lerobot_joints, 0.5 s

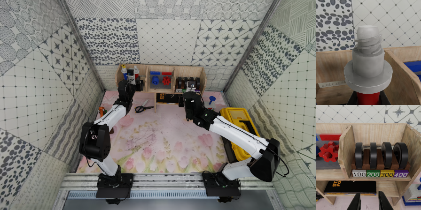R joints 42 82 73 -13 44 15, 391 -103 341, 96 -5 -28, -5 -100 0, 25. L joints -11 95 71 26 1 0, 535 199 341, 98 -21 1, -21 -98 0, 26. Camera -122 72 881, 62 -1 -78, 0 -100 1
{"right_j1.pos": 42.2, "right_j2.pos": 81.5, "right_j3.pos": 72.9, "right_j4.pos": -12.9, "right_j5.pos": 43.8, "right_j6.pos": 15.3, "right_grip.pos": 27, "left_j1.pos": -11.5, "left_j2.pos": 95.3, "left_j3.pos": 70.6, "left_j4.pos": 25.9, "left_j5.pos": 0.8, "left_j6.pos": 0.4, "left_grip.pos": 28}

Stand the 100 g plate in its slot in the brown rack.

{"right_j1.pos": 42.2, "right_j2.pos": 81.5, "right_j3.pos": 72.9, "right_j4.pos": -12.9, "right_j5.pos": 43.8, "right_j6.pos": 15.3, "right_grip.pos": 27, "left_j1.pos": -11.5, "left_j2.pos": 95.0, "left_j3.pos": 70.2, "left_j4.pos": 26.2, "left_j5.pos": 0.8, "left_j6.pos": 0.4, "left_grip.pos": 56}
